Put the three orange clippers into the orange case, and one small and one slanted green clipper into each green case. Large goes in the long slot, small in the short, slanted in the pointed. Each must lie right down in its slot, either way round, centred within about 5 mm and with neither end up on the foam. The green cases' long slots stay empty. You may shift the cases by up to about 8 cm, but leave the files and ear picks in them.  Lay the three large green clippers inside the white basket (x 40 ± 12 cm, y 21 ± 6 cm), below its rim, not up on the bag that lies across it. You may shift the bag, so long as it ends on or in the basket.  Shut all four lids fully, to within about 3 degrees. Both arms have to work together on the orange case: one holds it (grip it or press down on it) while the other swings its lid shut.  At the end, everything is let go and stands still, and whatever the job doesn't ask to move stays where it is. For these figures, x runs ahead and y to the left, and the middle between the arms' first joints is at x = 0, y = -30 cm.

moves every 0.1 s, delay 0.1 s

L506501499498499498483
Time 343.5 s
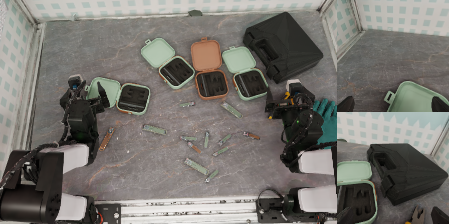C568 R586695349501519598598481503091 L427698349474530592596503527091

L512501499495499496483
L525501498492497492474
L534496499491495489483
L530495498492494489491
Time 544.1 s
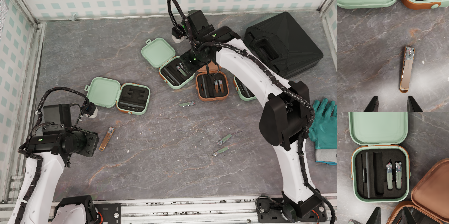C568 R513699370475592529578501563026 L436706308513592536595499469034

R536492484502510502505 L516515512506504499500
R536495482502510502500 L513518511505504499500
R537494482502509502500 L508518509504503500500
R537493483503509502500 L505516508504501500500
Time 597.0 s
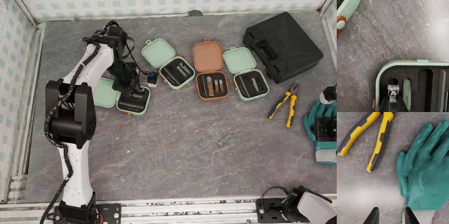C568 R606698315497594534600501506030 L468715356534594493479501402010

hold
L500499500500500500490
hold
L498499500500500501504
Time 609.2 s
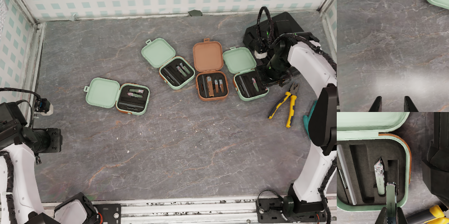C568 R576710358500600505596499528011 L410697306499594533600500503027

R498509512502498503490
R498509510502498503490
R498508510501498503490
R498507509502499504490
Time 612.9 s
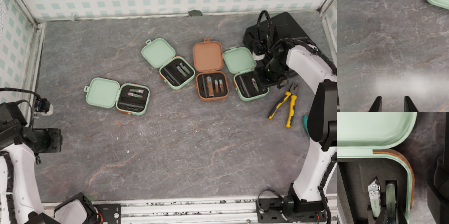C568 R576717361496600508595502530011 L410697306499594533600500503027

R500498501
R500498502
R500498502
R500498502
R499498502
R499498502
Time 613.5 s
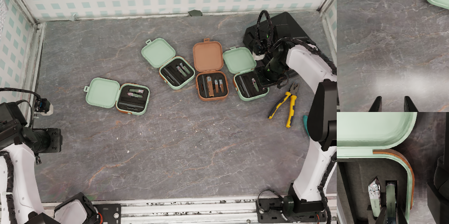C568 R576717361496600507595502530011 L410697306499594533600500503027

R500498502
R500498502
R500498502
R499498504502500501490
R499499505
R498499506503500502490
R497499507503500502490
R497499508504500502490
R496499509505500502490
R497499509505500502490
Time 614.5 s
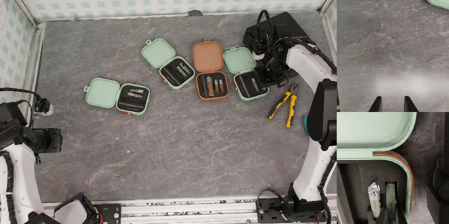C568 R576717362496600508595502530011 L410697306499594533600500503027

R497500507504500502490
R497500504503500502514
R497500503502500502507
R497500502502500502505
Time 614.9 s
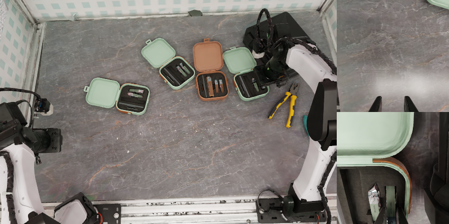C568 R576717363495599510595501530012 L410697306499594533600500503027

R497500502
R497500501
R498500500
hold
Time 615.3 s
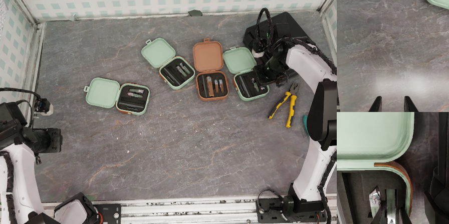C568 R576717364494599512595502531018 L410697306499594533600500503027

hold
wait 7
R499493499 L506501502502502499493
R499488499 L513501505503505498493
R500477499 L526501511506509496485
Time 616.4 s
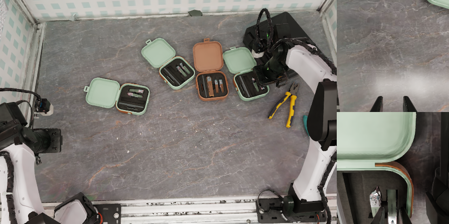C568 R575717364494599512595502531018 L410697305499594533600500503024

R501466499 L537500517509513495489
R501460502 L538500519510512494495
R498461506503501499505 L539499521510510494490
R495468507503502499505 L539498523510509494490
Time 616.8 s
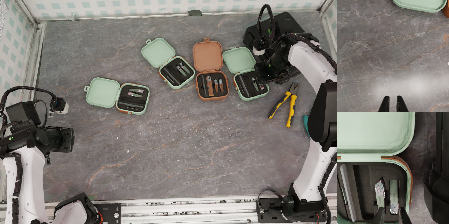C568 R575712363492599511595504531019 L420699308507592538599496490005

R493475507502503499500 L543498524511510493500
R494481505501503498500 L530497519509506494500
R485486511502503498507 L530497520509505494500
R478490517503504498507 L534496522510506494500
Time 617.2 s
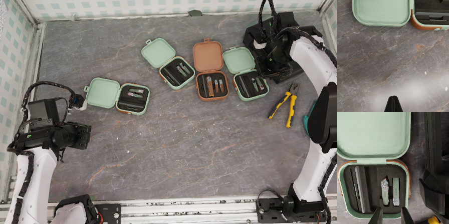C568 R573706365492599513596504529024 L432700313516589542597493478000

R473494523503506498500 L542498524511509494500
R481500519501505498500 L532498519509506495500
R481505519500507497507 L531498521509505494500
R478504520500507497507 L534497523509506494500
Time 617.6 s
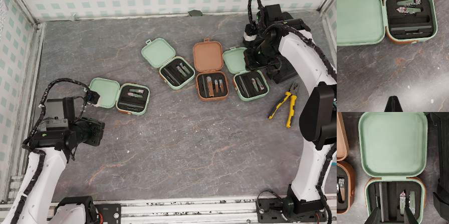C568 R564703370490598517596505528029 L442700317523586546595491469000

R471502527502508497500 L542499524509509493500
R477502520502506497500 L533498520508507494500
R479503518501507497500 L532497521509506494500
R481503519501508496500 L536496522510507494500
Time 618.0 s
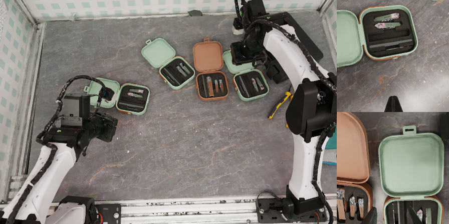C568 R553703377490598520597505524035 L452701322531581549591490460000

R476502527503508496500 L544497524511509493500
R482504518502506496500 L534497520509507494500
R486507511500506496500 L534495521509507494500
R492509508500507496500 L537494523510508493500
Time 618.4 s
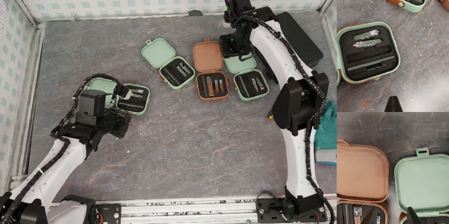C568 R546703384490597524598505520035 L462703326538578550587489452000

R492509513501507496500 L546494524511510493500
R495509510501506495500 L537491522510508493500
R498509506500504495500 L538486525512508492500
R502508502500503495500 L541483528514509491500
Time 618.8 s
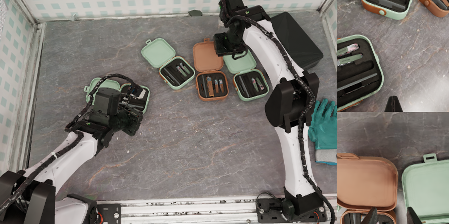C568 R542704386491596525599506516035 L472706329545575549582488444000

R504507503500503496500 L548485530514510491500
R504507504501502496500 L540485523512508492500
R504507504501502496500 L540484524512508492500
R504507504501502496500 L543483525513509491500
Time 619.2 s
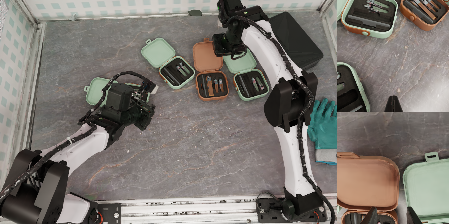C568 R541705386491597524599505515035 L483706335553569550576489435000

R504506504501502496500 L550485528513511491500
R504505504501502496500 L540487521511509492500
R504505504501502496500 L540485521512509492500
R503505504501502496500 L543485521512510492500
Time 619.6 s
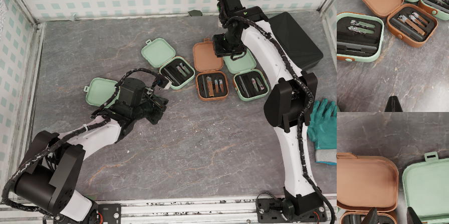C568 R542705386492597524599505515035 L493707340559563549570490429000

R502505503 L550486525513512492500
R500503503 L541488518511511493500
R499499503 L539489517512511493500
R499496503 L538490516512511493500
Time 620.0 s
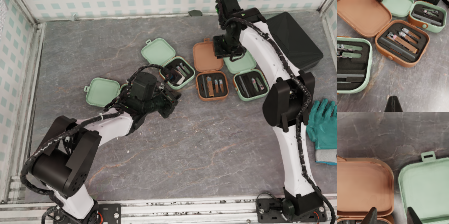C568 R543707386496597524599501513035 L504706346567557548563491422000

R499496502 L541491517512511493500
L539492514511511493500
L528490510510508494500
L523492509509507494500
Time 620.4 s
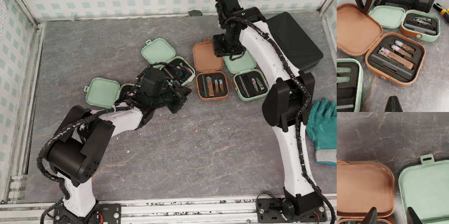C568 R542706387496597525599501513035 L513707351573551545556494417000

L520495508509507495500
L521498508509508495500
L520499506508507495500
L519497505508507495500
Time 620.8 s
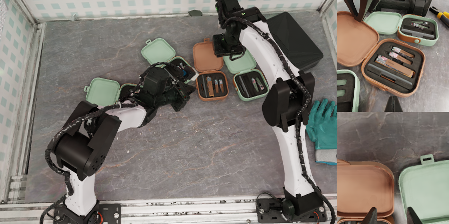C568 R542706387496597525599501513035 L516708353576548544552496415000

L519495505508507495500
L517494505508506496500
L515496504507505496500
L512499503506504497500
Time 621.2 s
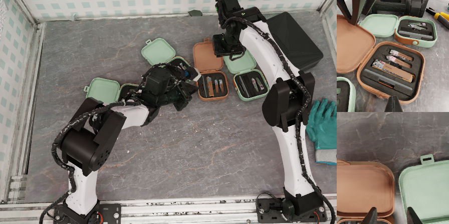C568 R542706387496597525599501513035 L519710354579545542549497413000

L511499503505503497500
L511497503505503497500
L510495503505503497500
L510494503505503497500
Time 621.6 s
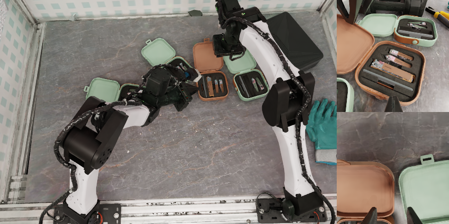C568 R542706387496597525599501513035 L519711354579544542548498412000

L510494503505503498500
L510495503504502498500
L508496502504502498500
L505498500
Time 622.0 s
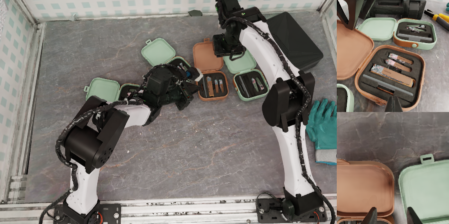C568 R542706387496597525599501513035 L521710354580542542547499412000

L502499500
hold
hold
hold
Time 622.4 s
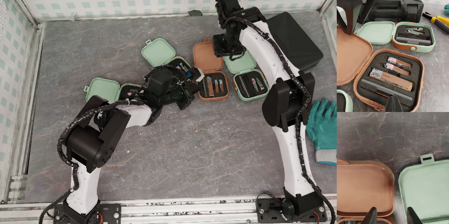C568 R542706387496597525599501513035 L522709355581541542546501411000

hold
L496502498
L491503497499499500500
R497498495 L481501492
R494495490499499500500 L473500486
R487495477498500500493 L468494486
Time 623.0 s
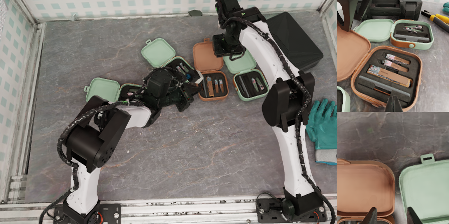C568 R542706387496597525599501513035 L520712352581542541545500411000

R481492467498500500493 L469481490
R482486469500500501495 L477476493504500498500
R482481477504501502495 L484480494503500498500
R485483484506502503500 L489486495
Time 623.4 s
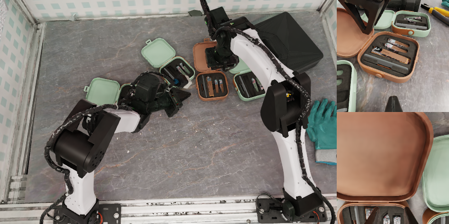C568 R536711375498599516599500516028 L511711349580543541546499411000

R489489484504503502500 L490491495
R491493486504503502500 L490491496
R494491493505502502500 L491490498
R497491496505502502500 L493489499
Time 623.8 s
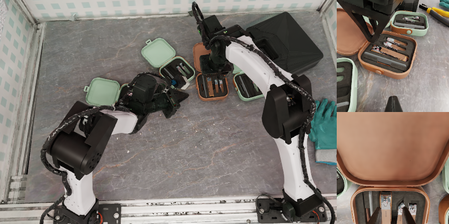C568 R532712370497599516599500515025 L510711348581543541546498411000

R498489500506502502500 L494489499
R499490499505502502500 L494490499
R498491498505501501500 L495490499
R498491498505501501500 L496491499
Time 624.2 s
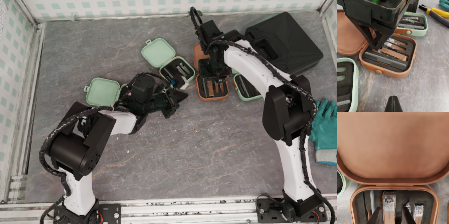C568 R531714367497599515599501514025 L509710348581542541546499411000

R499489499505501501500 L498495499
R500489501505501501500 L498501499
R501489503505501501500 L498503499
R502488503505501501500 L499503499
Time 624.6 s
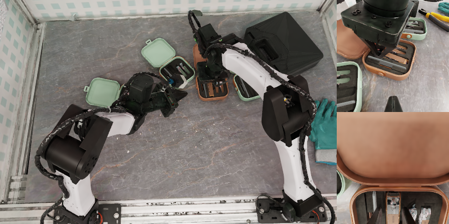C568 R530716366497599515599501515025 L509707348581541542546500411000

R503487502504501501500 L500502499
R503487501504501501500 L500502499
R503487501504501501500 L500502499
R503487501504501501500 L500502499
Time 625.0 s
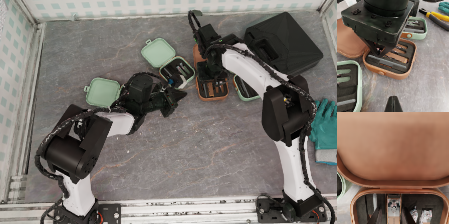C568 R530717367497599516599501515025 L508707348581541542546500411000

R503486501504501501500
R502486502504501500500
R502489503503501500500
R502496502
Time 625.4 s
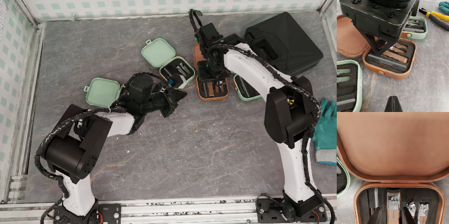C568 R530714366496598518599502514025 L508708348581541542546500411000

R502501500
R502502500
R501502500
R501502500
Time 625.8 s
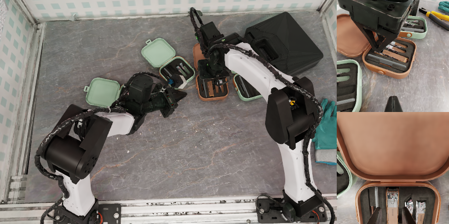C568 R530713367496598520599502514025 L508708347581541542546499411000

R501502499
R501502499
R500502499
R500502499
R500502499
R501502499
R501503499
R500504500
R500505500
R500507501
